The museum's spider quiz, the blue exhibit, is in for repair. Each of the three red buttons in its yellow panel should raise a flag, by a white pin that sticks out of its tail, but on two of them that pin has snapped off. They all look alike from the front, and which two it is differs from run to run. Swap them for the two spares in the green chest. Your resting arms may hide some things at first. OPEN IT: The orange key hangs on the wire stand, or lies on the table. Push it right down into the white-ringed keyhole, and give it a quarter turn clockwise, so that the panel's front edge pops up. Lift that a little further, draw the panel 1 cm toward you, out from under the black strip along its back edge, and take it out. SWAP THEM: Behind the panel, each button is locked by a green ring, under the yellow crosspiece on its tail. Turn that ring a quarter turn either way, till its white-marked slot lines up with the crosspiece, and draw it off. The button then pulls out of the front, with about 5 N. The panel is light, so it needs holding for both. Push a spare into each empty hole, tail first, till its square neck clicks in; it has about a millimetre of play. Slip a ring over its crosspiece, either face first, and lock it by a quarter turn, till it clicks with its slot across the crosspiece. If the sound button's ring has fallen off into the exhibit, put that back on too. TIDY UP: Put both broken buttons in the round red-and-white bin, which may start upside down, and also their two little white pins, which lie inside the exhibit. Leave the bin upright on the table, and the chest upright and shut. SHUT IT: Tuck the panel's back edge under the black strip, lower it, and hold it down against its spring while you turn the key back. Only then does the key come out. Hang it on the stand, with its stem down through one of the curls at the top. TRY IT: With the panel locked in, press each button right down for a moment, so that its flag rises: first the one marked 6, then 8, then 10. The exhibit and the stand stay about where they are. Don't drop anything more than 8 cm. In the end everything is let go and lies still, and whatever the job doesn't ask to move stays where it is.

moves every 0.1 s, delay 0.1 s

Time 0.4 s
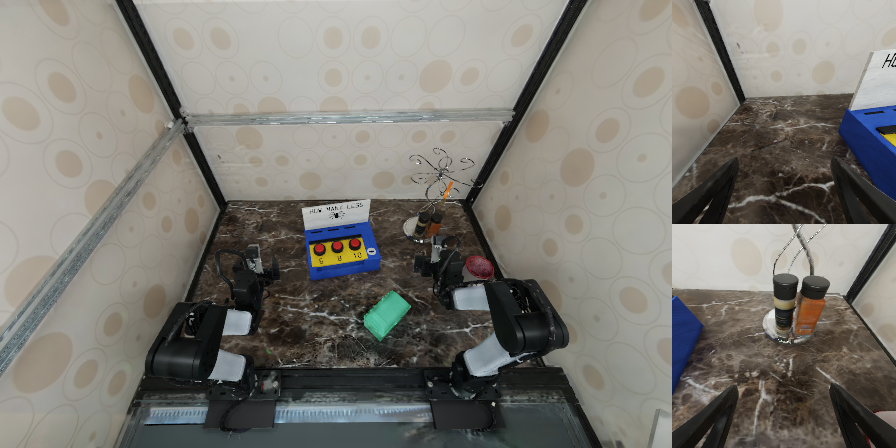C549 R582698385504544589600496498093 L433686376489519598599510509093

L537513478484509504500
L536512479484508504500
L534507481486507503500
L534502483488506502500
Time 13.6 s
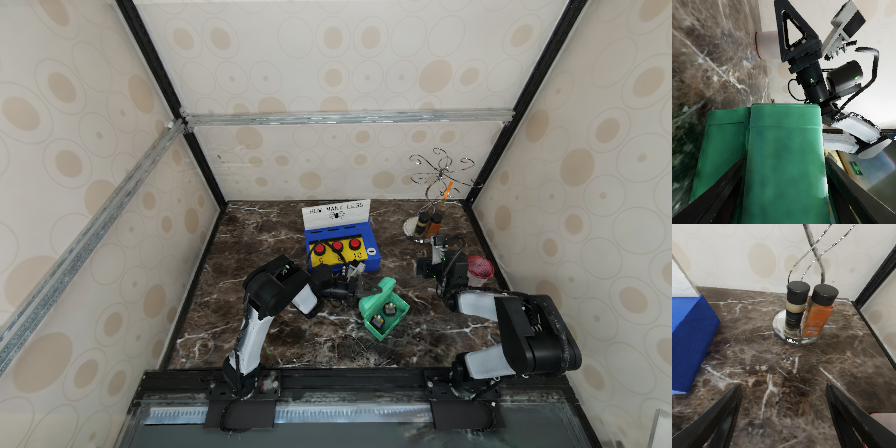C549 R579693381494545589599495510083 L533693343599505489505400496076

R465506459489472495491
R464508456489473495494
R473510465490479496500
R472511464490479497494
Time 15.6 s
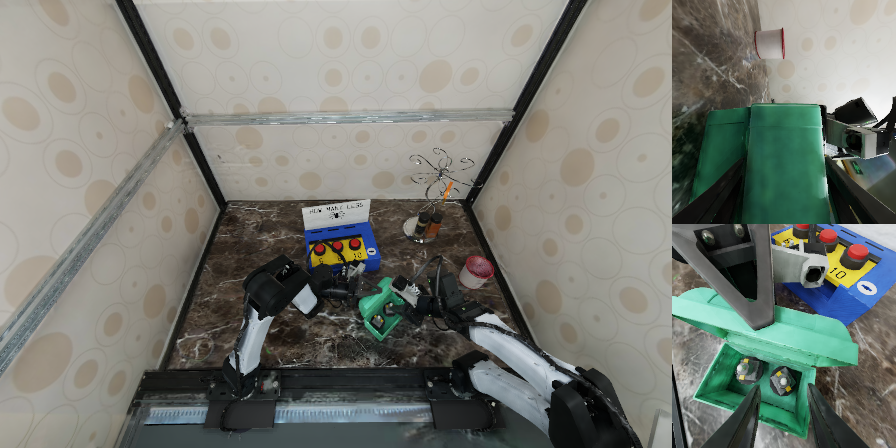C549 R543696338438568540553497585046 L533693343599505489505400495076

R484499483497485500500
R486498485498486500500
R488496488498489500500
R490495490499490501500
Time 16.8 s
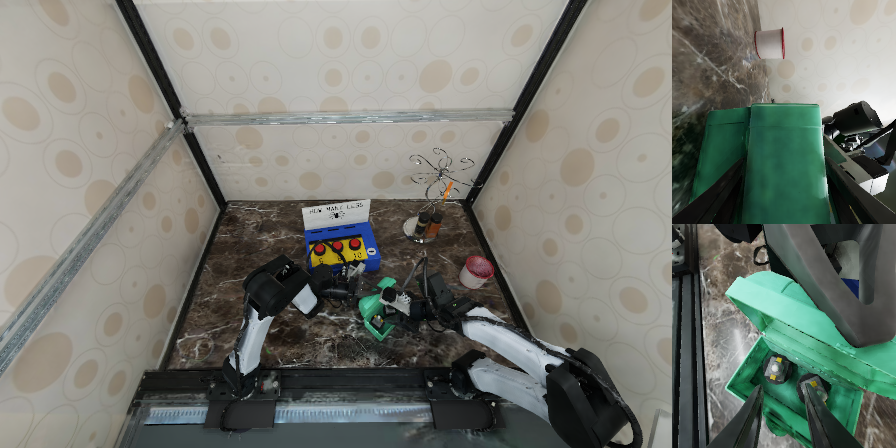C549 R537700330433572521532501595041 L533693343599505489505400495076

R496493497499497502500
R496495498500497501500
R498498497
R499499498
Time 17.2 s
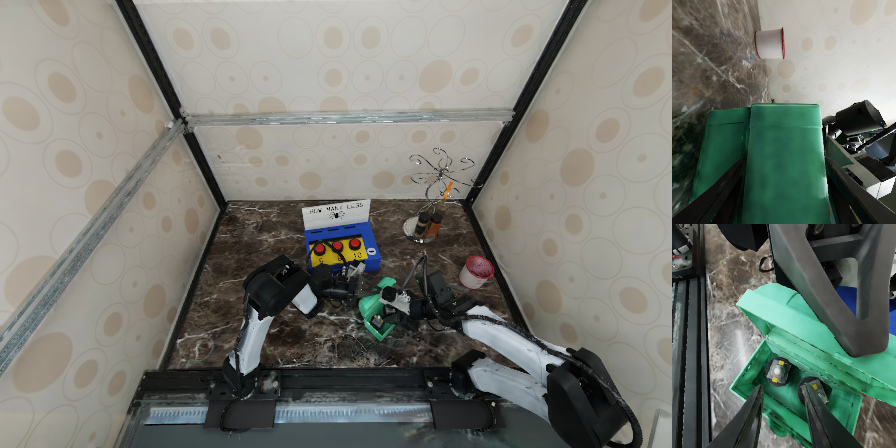C549 R536698330432571519529502596041 L533693343599505489505400495076

hold
hold
hold
hold
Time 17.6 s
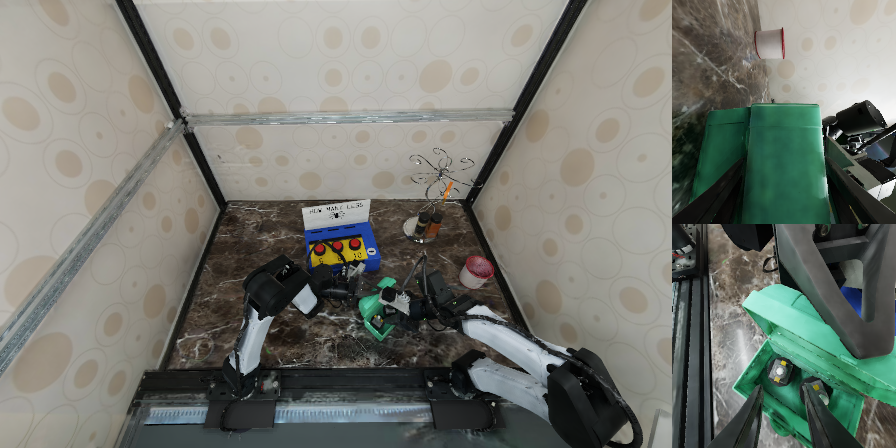C549 R536698329432571518528502596041 L533693343599505489505400495076

hold
R498505500501501504500
R497510500502501508500
R494516499503500510500
R493519498502500510500
R492514501503501510500
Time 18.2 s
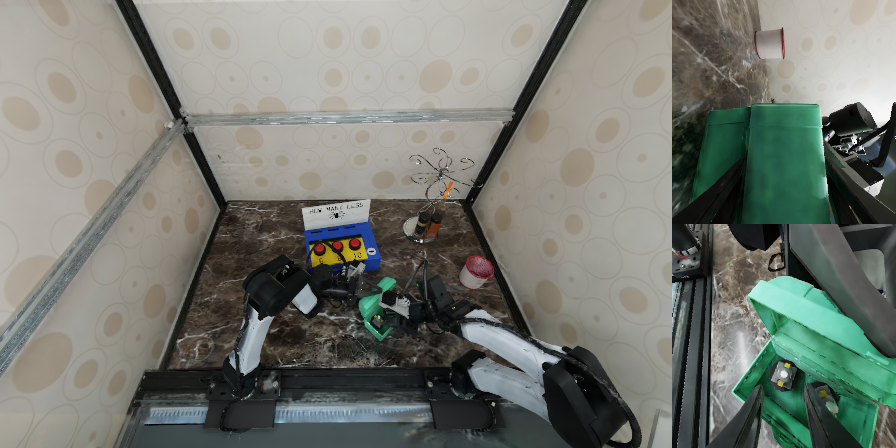C549 R535701328428567518526502597041 L533693343599505489505400495076

R493507503503501508500
R495506504503502506500
R496508502501502504500
R497510501500502503500
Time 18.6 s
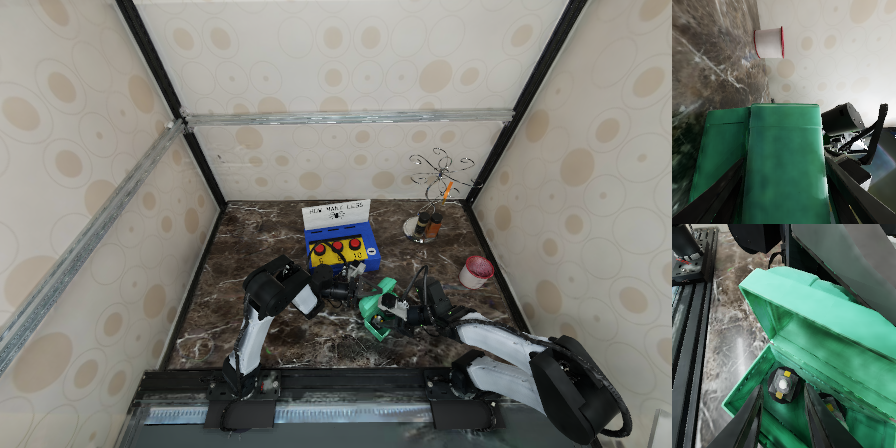C549 R533703329424562519525501597041 L533693342599505489504400495076

R498511499499502502500
R499513498
R500514497
R502514496498502499500
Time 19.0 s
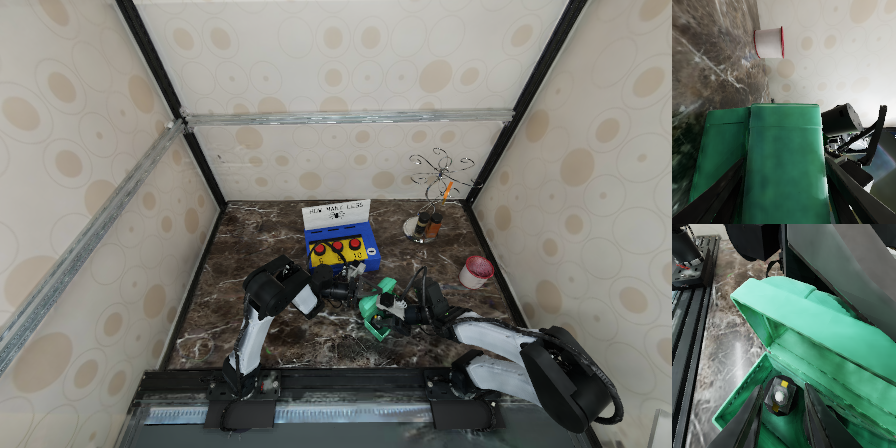C549 R530704330421558520525500597041 L533693342599505489504400495076

R504513495497503499500
R505514494497503498500
R506514494497502497500
R506514494497502497500
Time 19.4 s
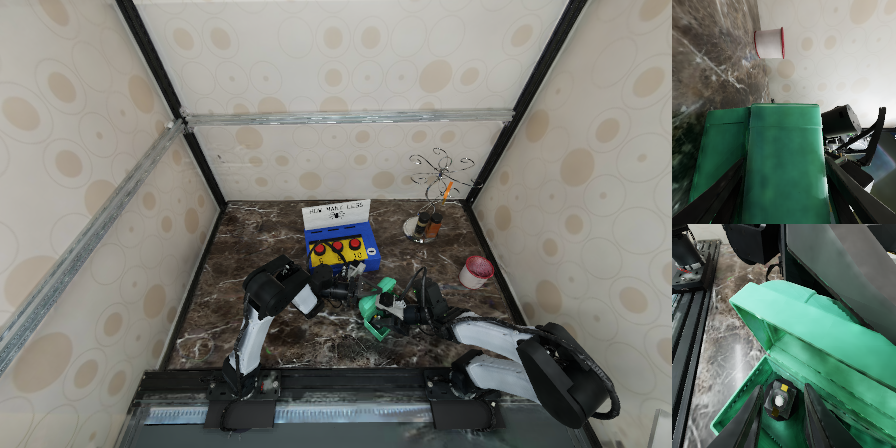C549 R530704330420557521525500597041 L533693343599505489504400495076

R506514494497502497500
R506513494497502497500
R506514494497502496500
R506514494497502496500
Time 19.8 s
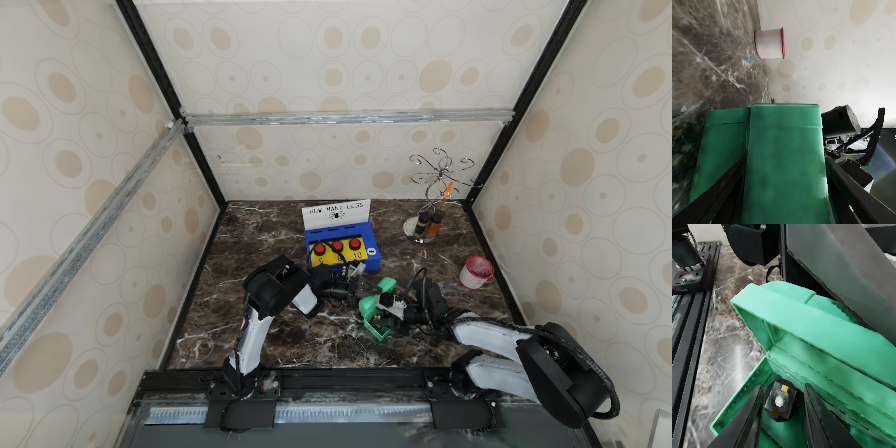C549 R530704330420556521526500597041 L533693343599505489504400495076

R506514494497502496500
R506514494497502496500
R506514494497502496500
R506514494497502496500
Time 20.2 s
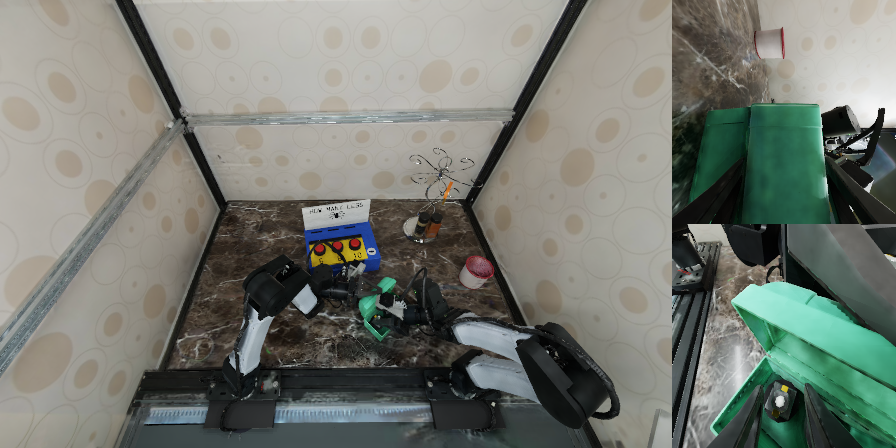C549 R529704330420556521526500597041 L533693343599505489504400495076

R508515495497502496500
R509517495497503496500
R510518494496503496500
R511520493496503496500
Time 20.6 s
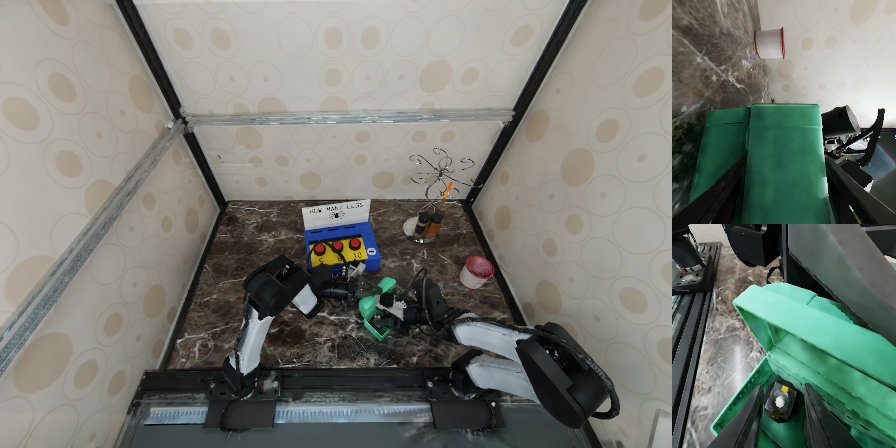C549 R529704330419555521526500597041 L533693343599505489504400495076

R512522493496503495500
R513523492496503494500
R513523492495503494500
R513524491495503493500
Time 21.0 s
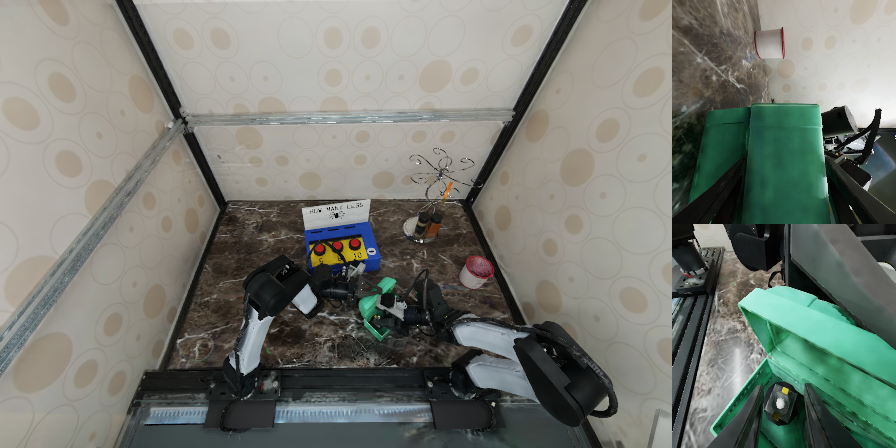C549 R529703330418553521525499597041 L533693343599505489504400495076

R513524491494503493500
R513524492494503492500
R513524491494503492500
R513524491494503492500
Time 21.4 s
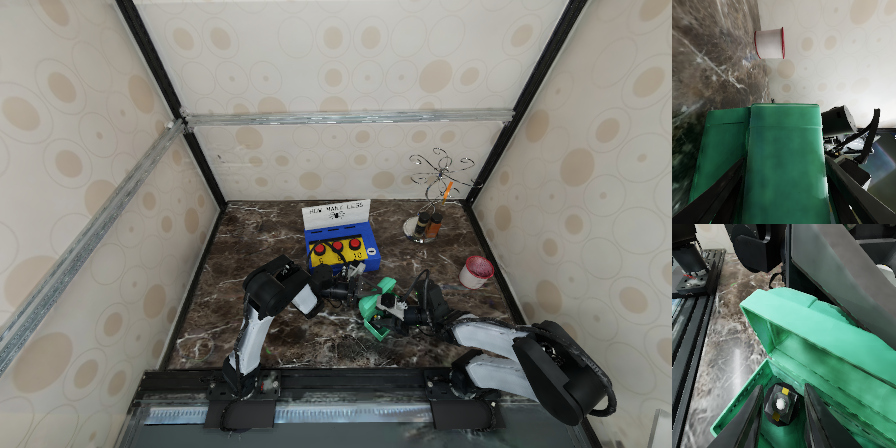C549 R529703330417552521524499597041 L533693343599505489505400495076

R513524492494504492500
R514524492494504492500
R514524492494504492500
R514524492494503492500
R513524491494503492500
R513524491494503492500
R514524491494504492500
R500500500500500500500
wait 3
R501497501
R502493500
R505486500499497496493
R509480500499495493493
R514476500498490489491
R520480494495487486495
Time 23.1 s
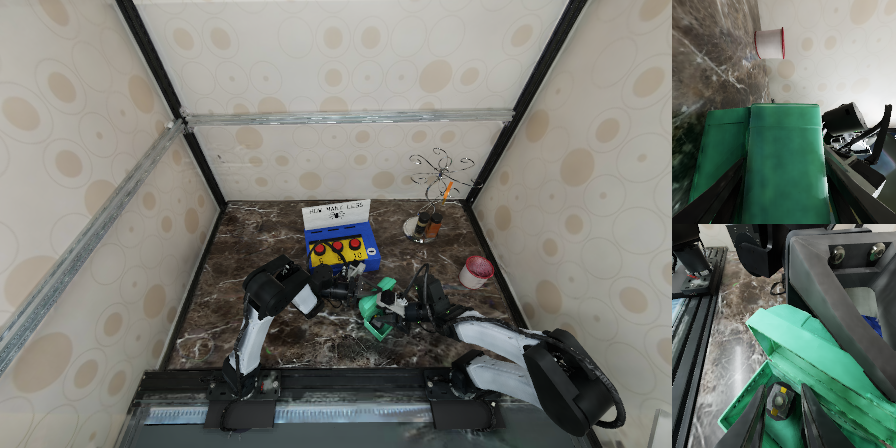C549 R529700331418555520523499597034 L533693343599505489505400495076

R522488487492486485494
R521494481490485485500
R516502479491489489500
R511503482493492494500
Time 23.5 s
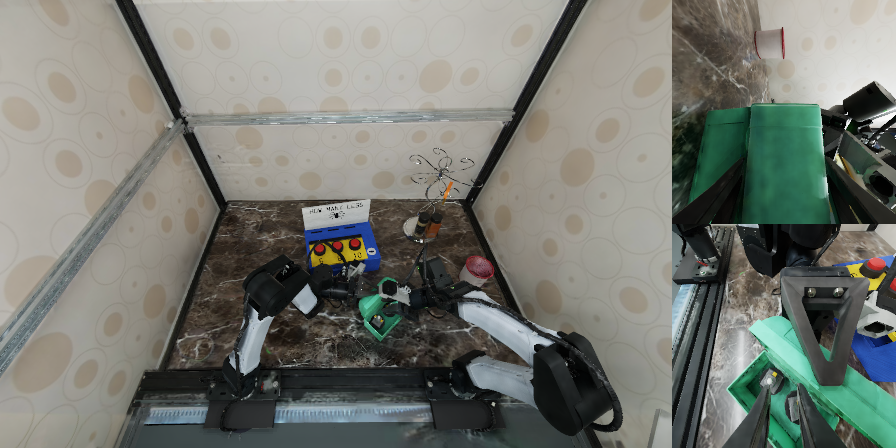C549 R534692333426566510511498599026 L533693343599505489505400495076

R507503486495496498500
R504500493497498499500
R502498497
R501497498
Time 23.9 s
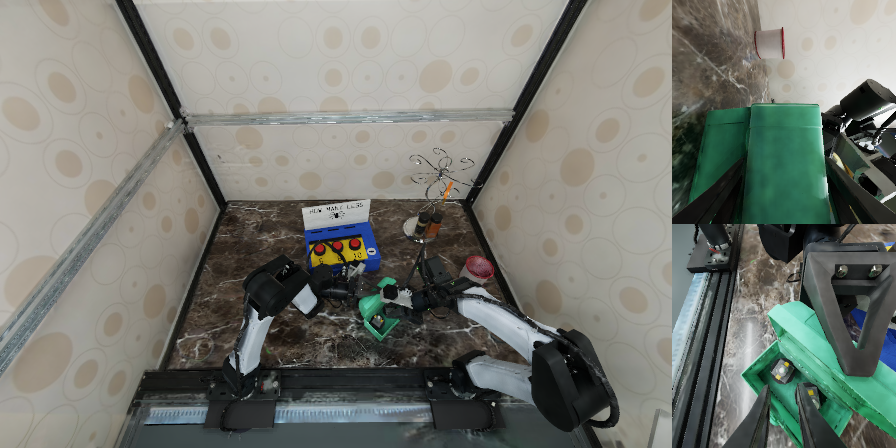C549 R536694329429570503506502600026 L533693343599505489505400495076

R500496500
R500496501
R499497501
hold
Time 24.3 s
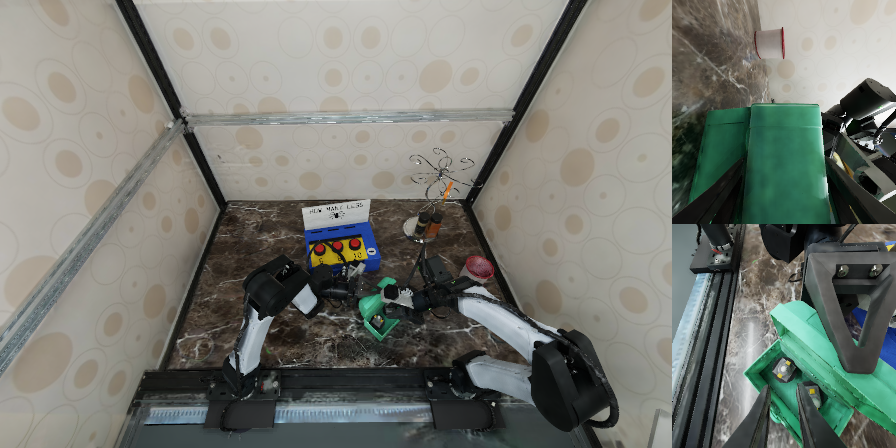C549 R536693329428570502506503600026 L533693343599505489505400495076

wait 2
R497506499501500501500
R493512498501499502500
R491518498
R491522497500500502500
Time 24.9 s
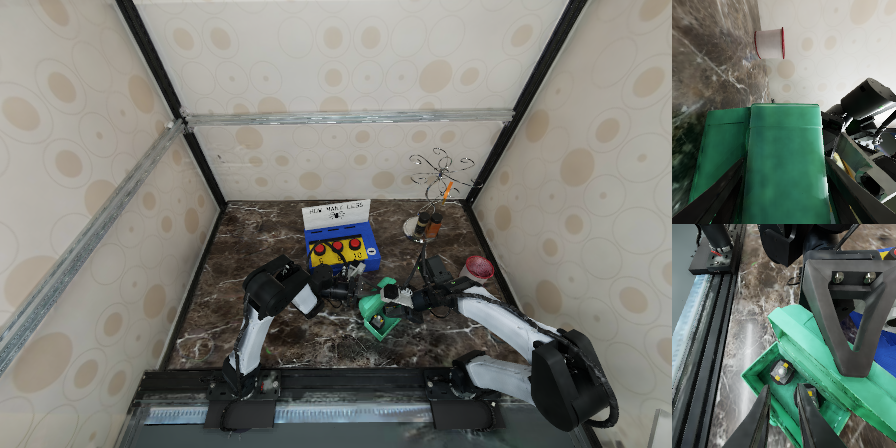C549 R535694329427569503505501600026 L533693343599505489505400495076

R492520498
R494514500
R495512501
R495512501501502501500
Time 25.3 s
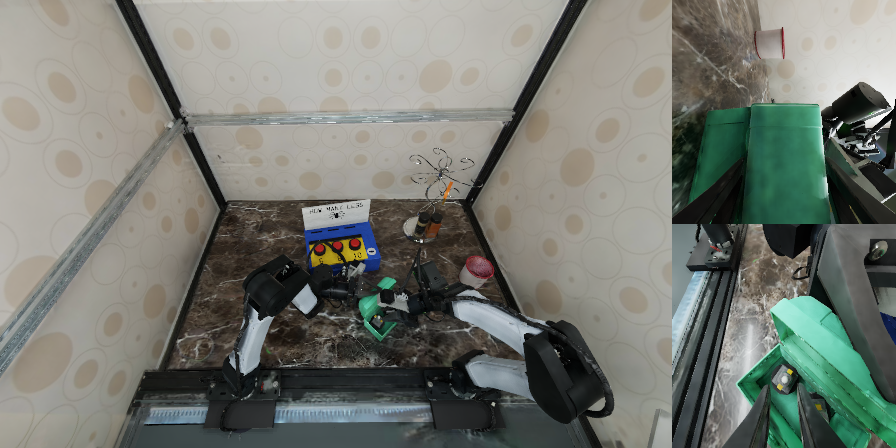C549 R533698329426567502504501600026 L533693343599505489505400495076

R496514499
R496514498
R496513499
R496513499
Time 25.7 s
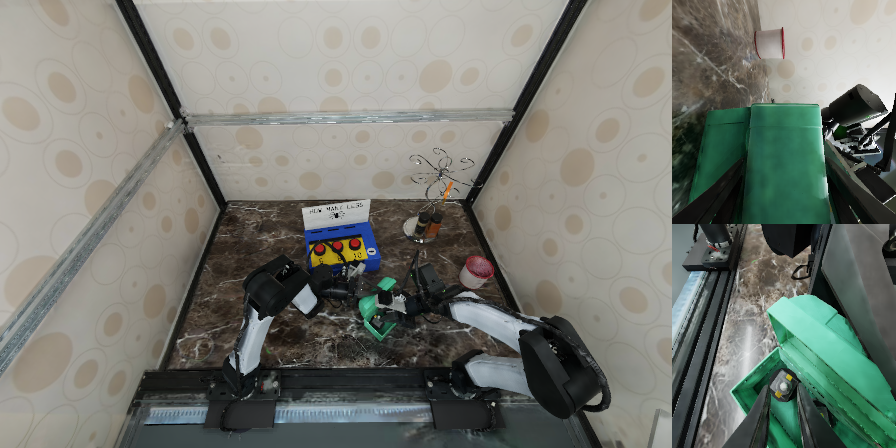C549 R532700329425566503504500600026 L533693343599505489505400495076

R499511499
R501510500
R502508500
R502509499
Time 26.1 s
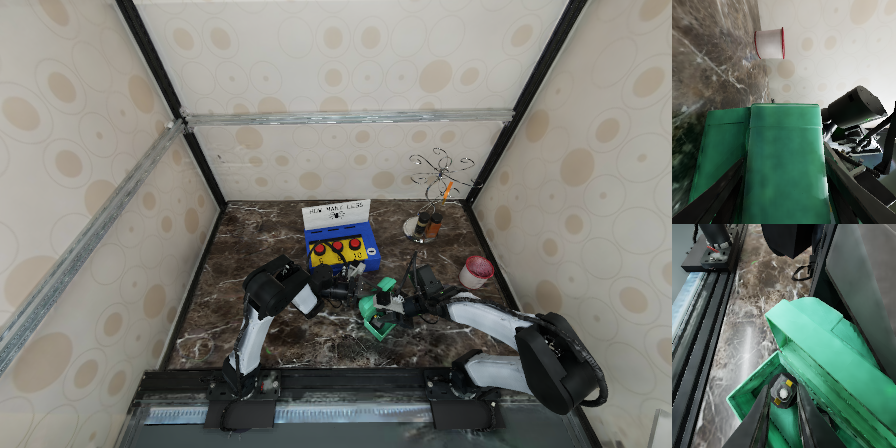C549 R530701329425566503503500600026 L533693343599505489505400495075

R503509498
R503509498
R503508498
R502505500
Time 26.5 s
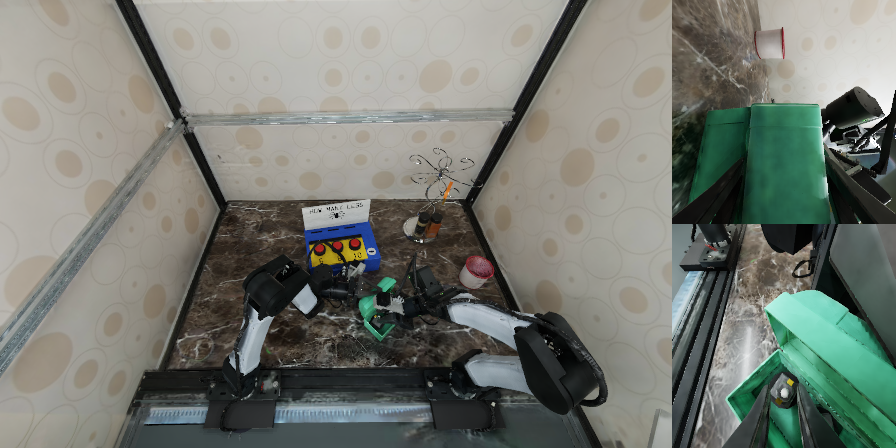C549 R531702328425566503504501600026 L533693343599505489505400495075

R501503501
hold
hold
hold
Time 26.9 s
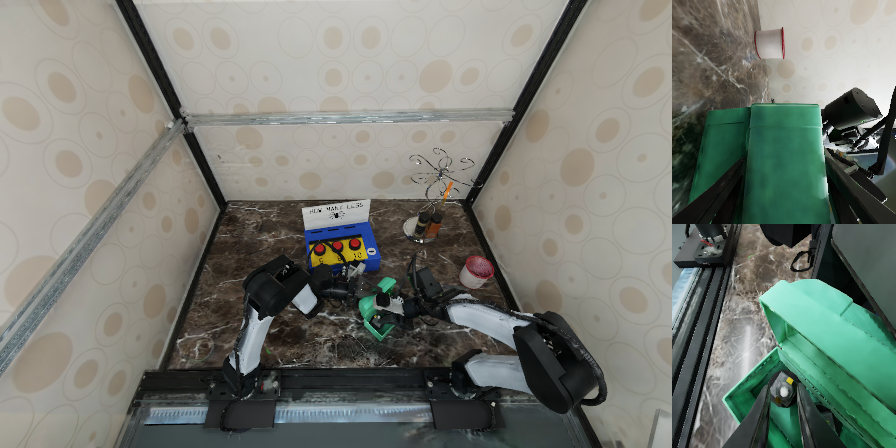C549 R531703329426567504506500600026 L533693343599505489505400495075

R500500499500499500474
R500500499500499500474
R500500499500499500491
R500499499500499500493
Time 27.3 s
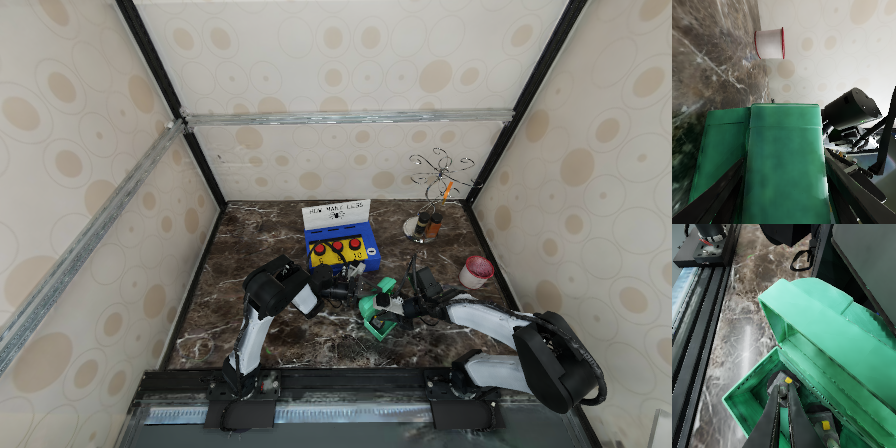C549 R531703329426567504506500600007 L533693343599505489505400495076

R500500499500500500493
R500500499500499500493
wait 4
R503492500
R506485501500501500493
R509470501
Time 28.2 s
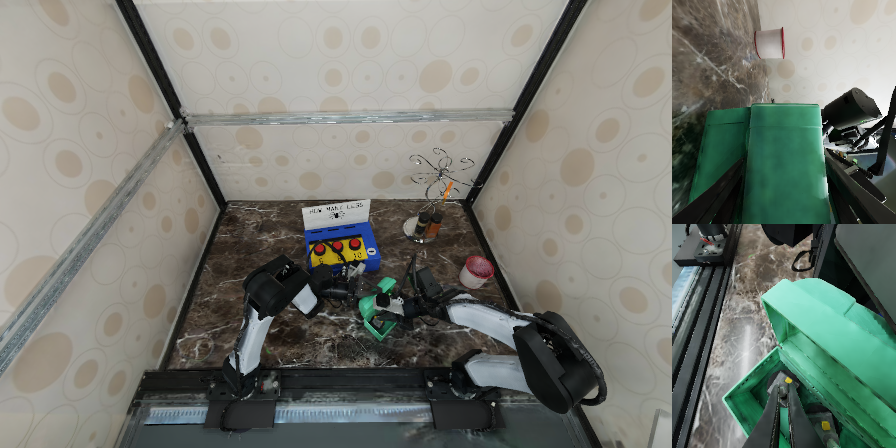C549 R531703328426568503505500600007 L533693343599505489505400495076

R510456502
R509445504501501501493
R510445501499501499493
R513460499494502494493
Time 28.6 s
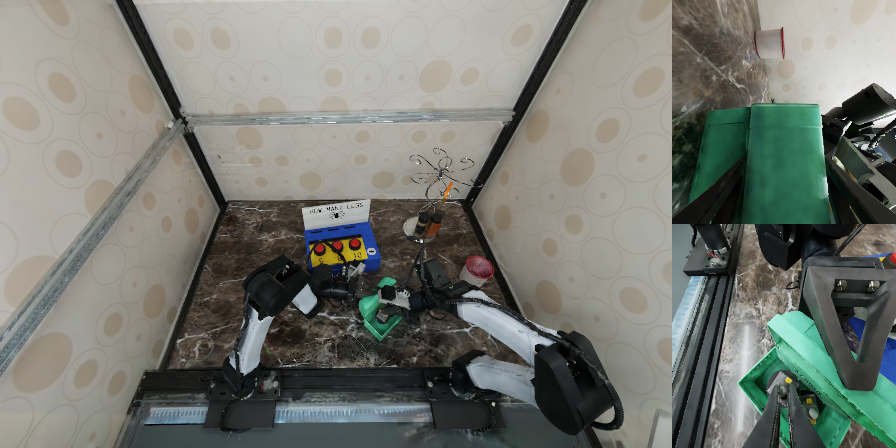C549 R534691330427568506507498600007 L533693343599505489504400495076

R516474498492504490493
R520490500490507484493
R522501504489509479493
R526505510489511477493
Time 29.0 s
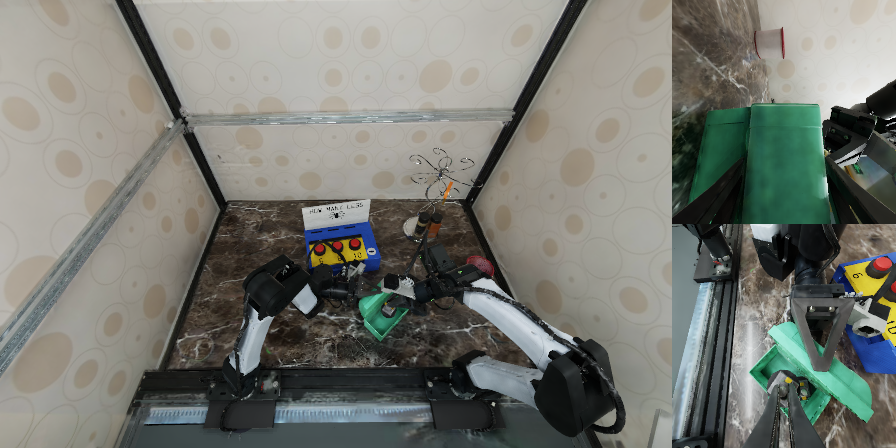C549 R536682331431572504508502600007 L533693343599505489504400495076

R529505514490513476493
R532503516490514476493
R533502516491514475493
R535502516491514475493
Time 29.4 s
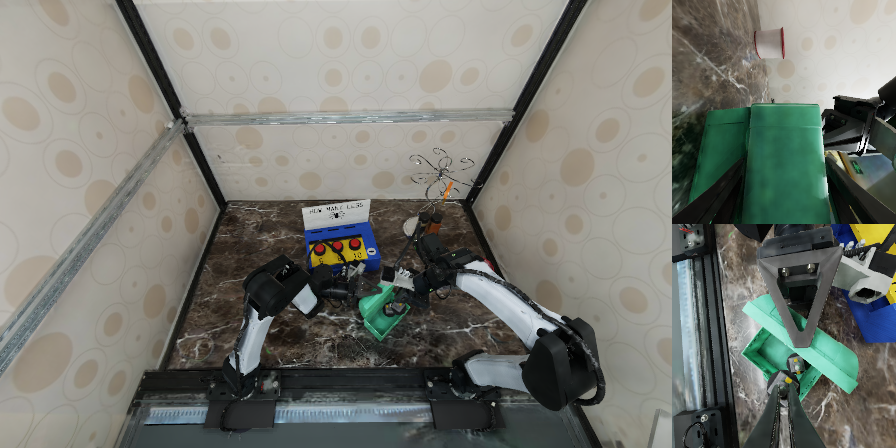C549 R543684336451587501519510598007 L533693343599505489504400495076

R536503515491514475493
R537503515491514475493
R537503516491514475493
R537504516491514474493
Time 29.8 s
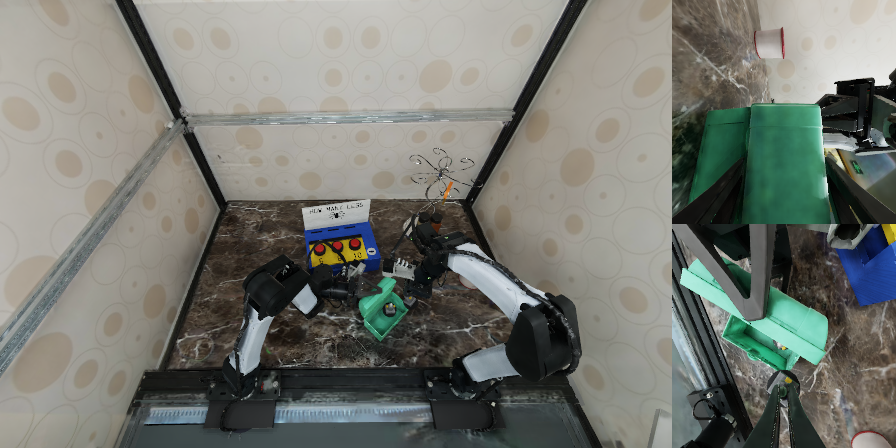C549 R551686341472596496532513594007 L533693343599505489504400495076

R538504515491514474493
R538505514491514474493
R538505513491514474493
R538507512491514474493
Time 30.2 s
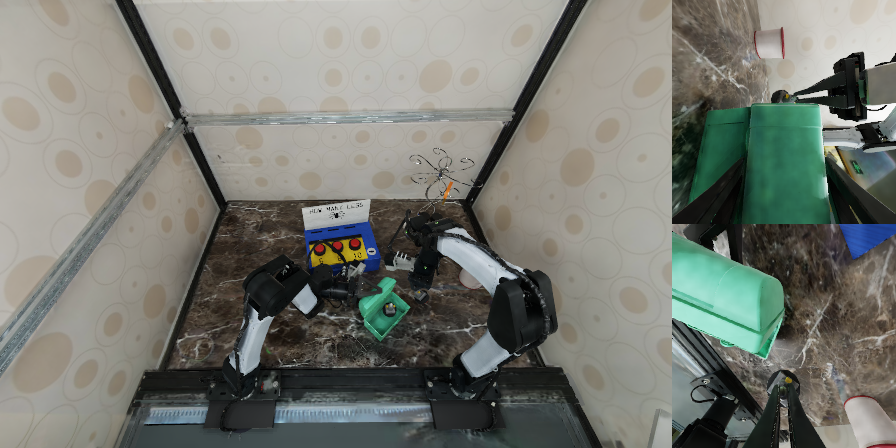C549 R560689347494599489544513589007 L533693343599505489504400495076

R537508511490514474493
R536510510490513473493
R534511510491513473493
R532513508491513473493
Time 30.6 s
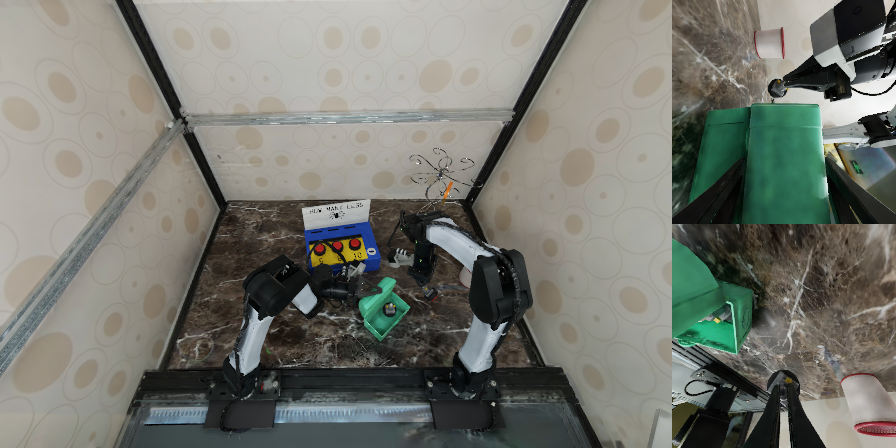C549 R567695352514597479556510582007 L533693343599505489504400495076

R531514507491513473493
R528515504493511477493
R524515502495509481493
R519507499497506486493
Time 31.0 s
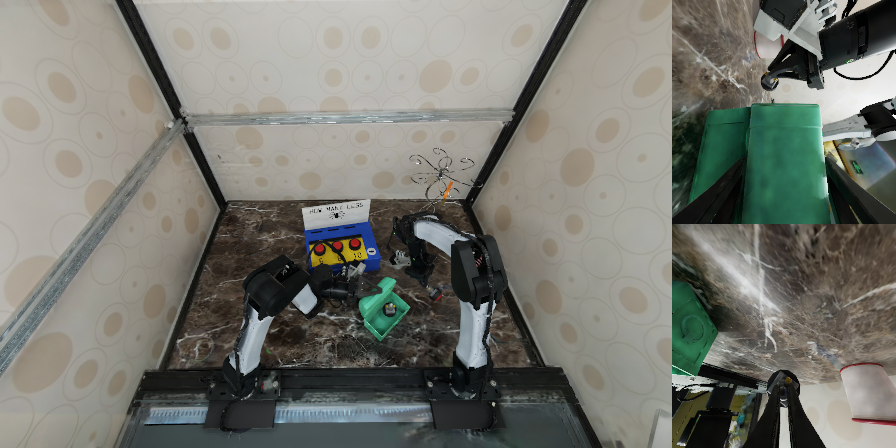C549 R573703356531590468565504576007 L533693343599505489504400495076

R514506499498504490493
R511506500499503492493
R510508500499502494493
R509509500499502494493
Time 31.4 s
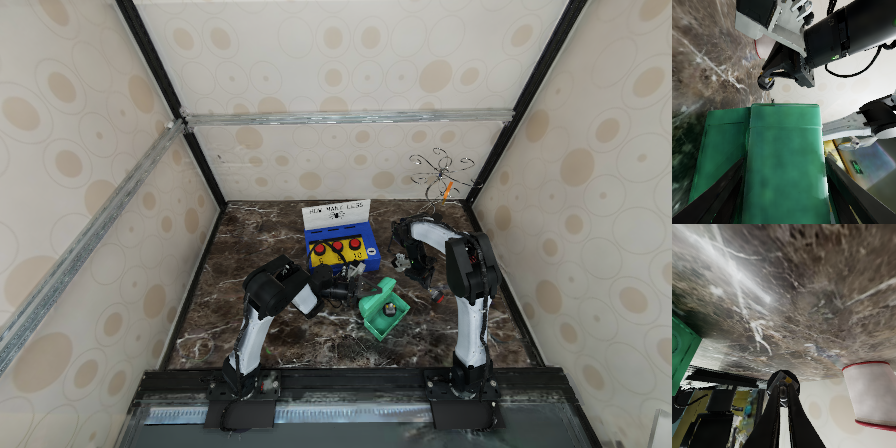C549 R575706356535587466568502573007 L533693343599505489504400495076

R509507499499502495493
R509507497499502495493
R510507496499501495493
R510508496499501495493
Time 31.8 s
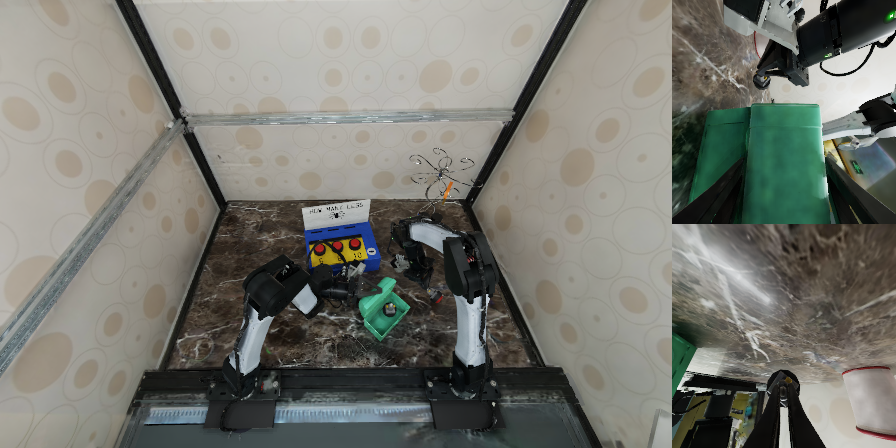C549 R575709356535587466568501573007 L533693343599505489504400495076

R509508497498501495493
R509506498498501495493
R509504497498501495493
R509501497499501495493
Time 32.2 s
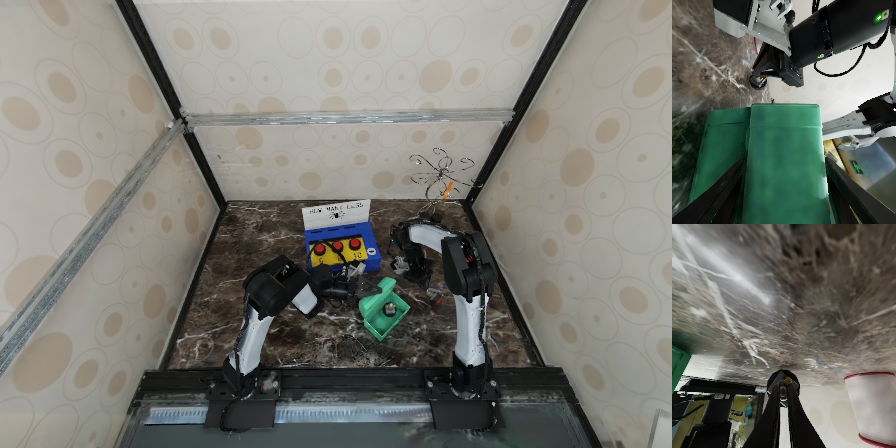C549 R575711356536587466568501573007 L533693343599505489504400495076

R509499497499501495493
R509499496499501495526
R509498496498501495526
R508498496498501496520
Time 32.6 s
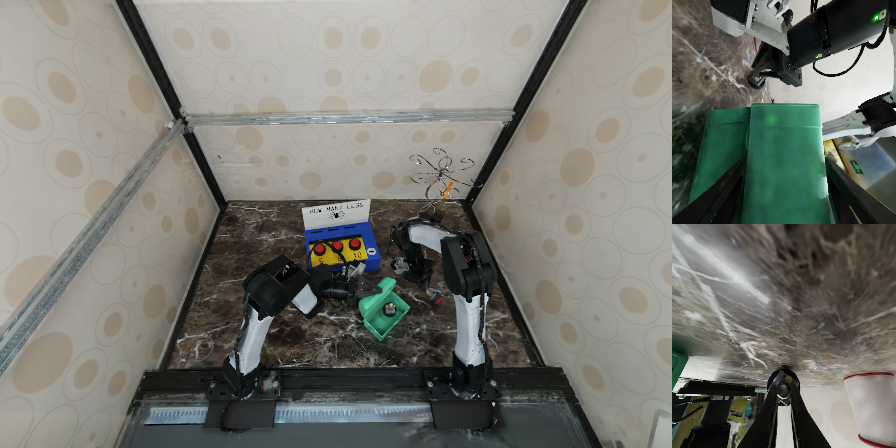C549 R575711356537587466568500573022 L533693343599505489504400495076

R506498496498501497500
R504499496
R503499496
R501500497
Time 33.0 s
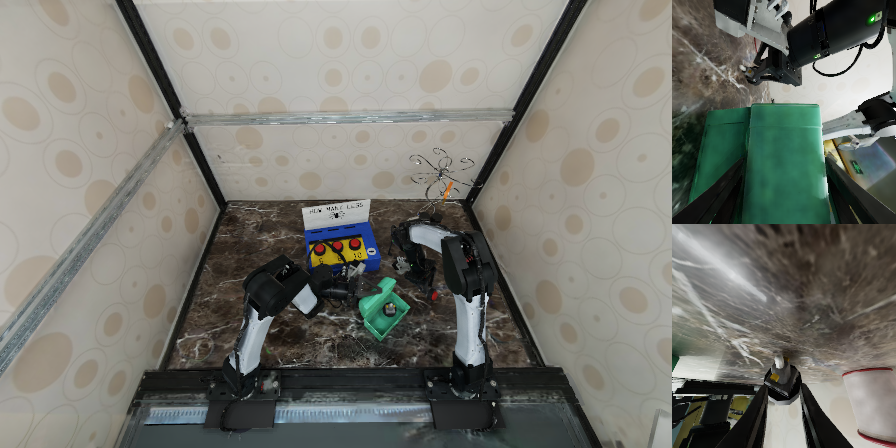C549 R577711356539586466569498573032 L533693343599505489504400495076

R500500498
hold
hold
hold
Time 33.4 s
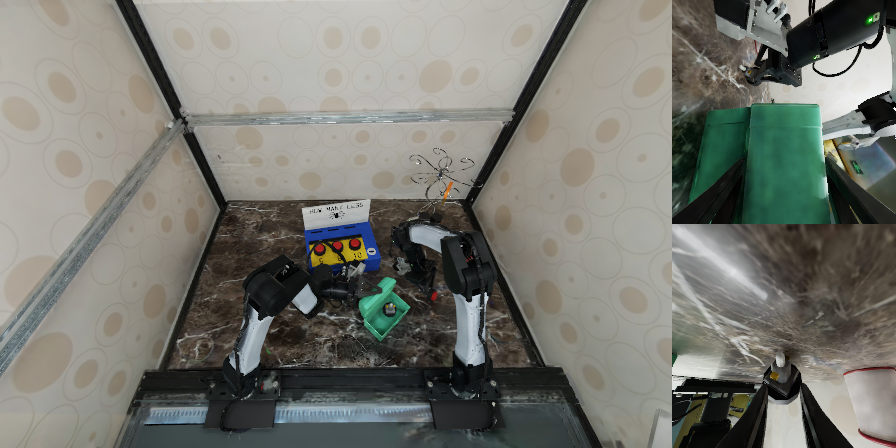C549 R577711356539585465569498573032 L533693343599505489504400495076

R497491501
R494482502
R491471504502500501500
R488464507505502502500
R485465504510504504500
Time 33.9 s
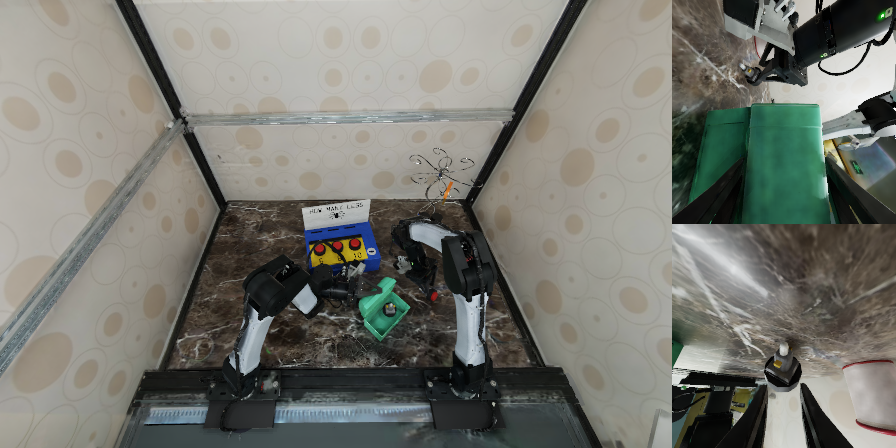C549 R577707356540584463569499572032 L533693343599505489504400495076

R483467500515507507500
R481470496520509509500
R480475494522511510500
R477483496524512511500
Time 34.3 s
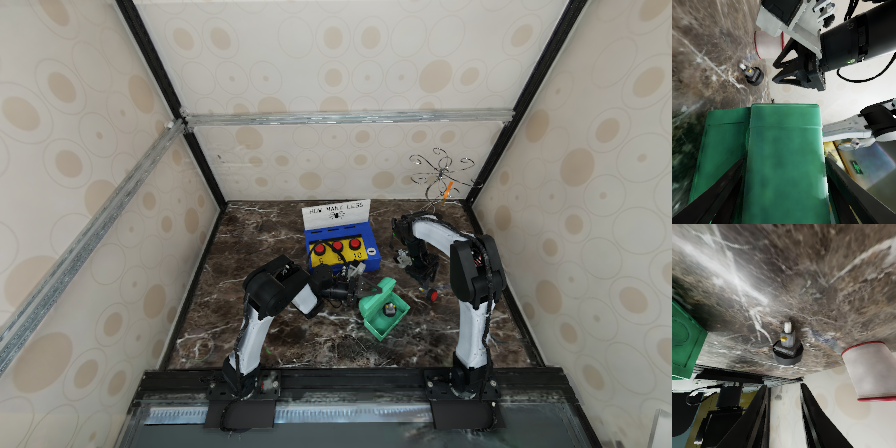C549 R575699354536588470573494568032 L533693343599505489505400495076

R474488499526513511500
R472490501527513512500
R470489502528513513500
R469488504529513513500
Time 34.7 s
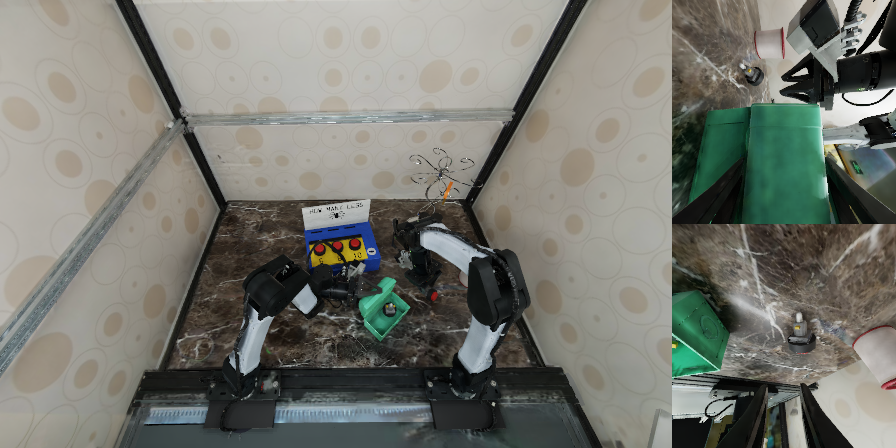C549 R570696349528594483580486558032 L533693343599505489505400495076

R469488504529514513500
R468489504529514514500
R468489504529515514500
R468489504529515514500
